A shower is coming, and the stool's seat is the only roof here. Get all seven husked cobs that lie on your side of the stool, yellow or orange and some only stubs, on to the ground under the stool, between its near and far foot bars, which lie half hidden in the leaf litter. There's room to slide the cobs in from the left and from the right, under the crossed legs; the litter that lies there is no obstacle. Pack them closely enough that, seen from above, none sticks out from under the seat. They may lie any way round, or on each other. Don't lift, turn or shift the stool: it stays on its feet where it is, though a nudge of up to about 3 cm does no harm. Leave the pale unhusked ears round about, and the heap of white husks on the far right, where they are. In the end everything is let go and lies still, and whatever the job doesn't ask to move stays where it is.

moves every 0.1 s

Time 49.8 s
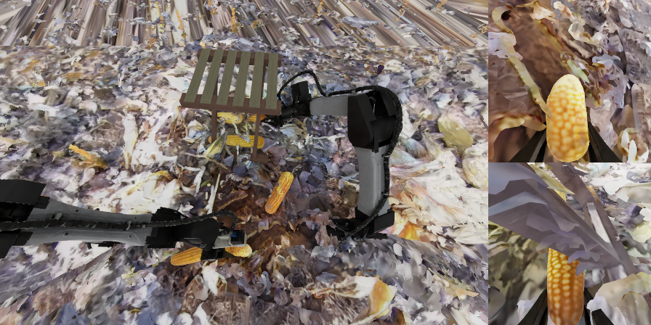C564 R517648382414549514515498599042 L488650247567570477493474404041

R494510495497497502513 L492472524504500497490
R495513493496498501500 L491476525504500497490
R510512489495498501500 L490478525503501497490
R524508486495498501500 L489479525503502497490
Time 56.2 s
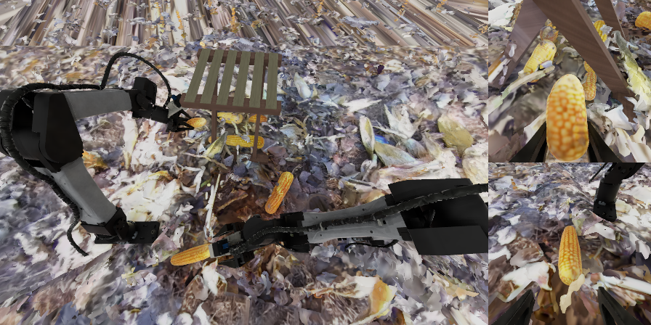C564 R477637246416548476472500596069 L444637361580558513517499401041

L502495501
L500498500
R502502500
R502503500
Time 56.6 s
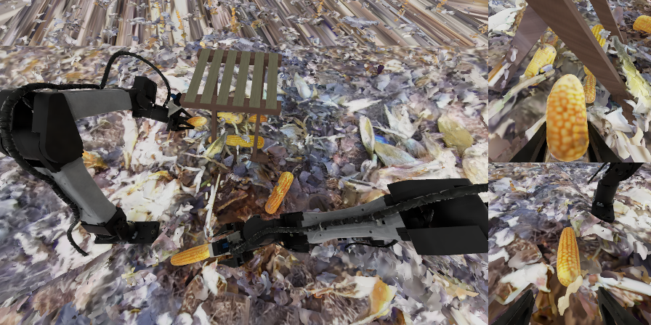C564 R476636246415548477473499596069 L445636361581557513516499401041

R502503500
R502503499
R502503499
R502503500
R502503500
R502502500
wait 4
R490510499 L509508504500504498490
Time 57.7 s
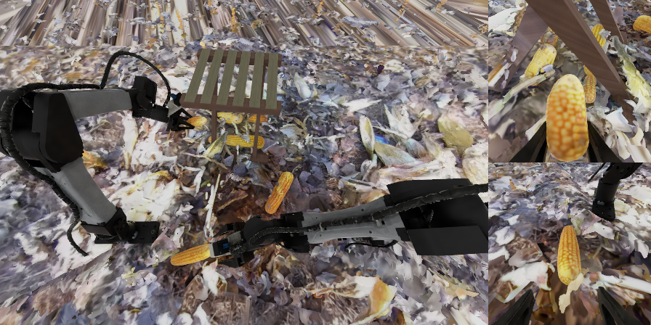C564 R477637246416548477473500596069 L445636361581557513516499401041

R480520497 L519516509500508496490
R473527495 L527524513500512494490
R467520494 L533528514500514493490
R467507494500500506500 L534527511500514492490
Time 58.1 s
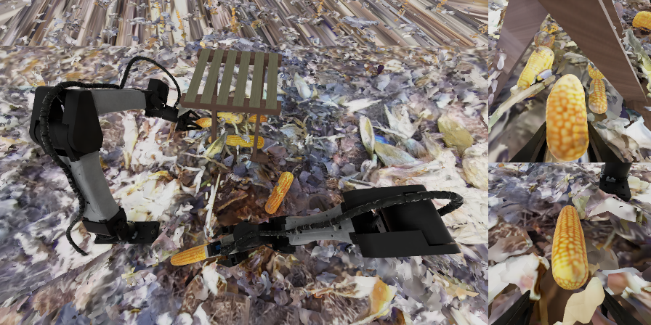C564 R472650245419554476473501596069 L452643366584553505506500400041

R469500495500501507500 L534523510500514491490
R476496496500501506492 L532520507500513491490
R483497497500501505492 L530519504499512491490
R489497498499500503460 L525515498498510492490
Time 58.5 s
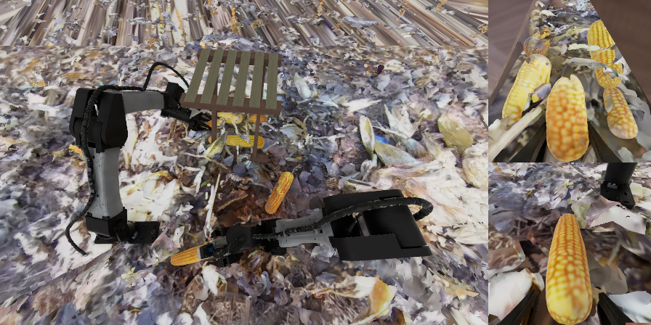C564 R466651244416550477473499596053 L463650369588547496494502400041

R492496499499500502460 L521512496497508493490
R494497500499500501460 L515508495497505495490
R494497500500500501461 L511506496497503496490
R494497500500500501461 L507505497498502497514
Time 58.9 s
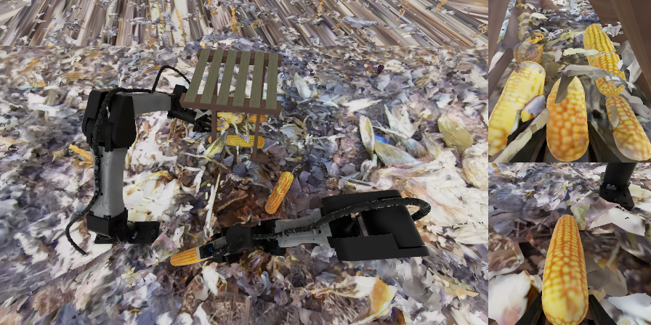C564 R466651244416549477473499596040 L467651368589544491489502401041

R495497500500500501461 L504505498498501498514
R500483503500502500490 L503506498498501498513
R505470505499503500490 L502507498497501499500
R512465512499504500490 L488504499497501500500
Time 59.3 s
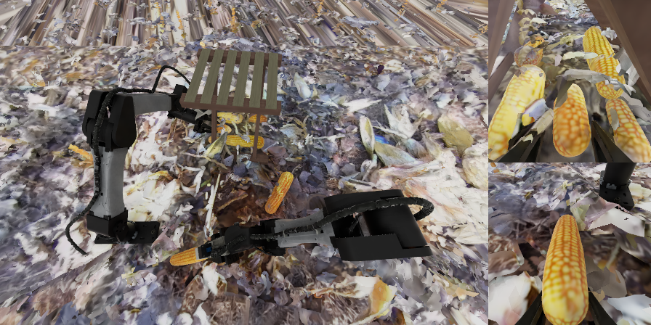C564 R466650244417551477474500597040 L468650369590542491488503401053

R518461519499505500490 L473500501497501500500
R516470517499505501490 L475500500497501500500
R520478522500505500490 L466498500497498501500
R524483525500505500490 L464498498497497503500
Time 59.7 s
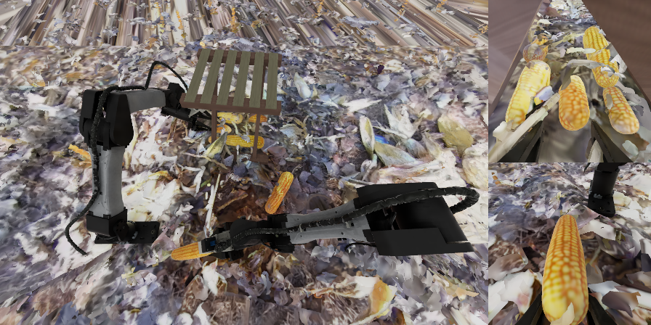C564 R471643249417552480478501598040 L460649370590542492489504401053

R530482529500506499490 L468493490497495506500
R529477531500506501490 L471487484499493508500
R528475530499505502490 L476481477501492511522
R529479528499504502490 L481475479505492511522
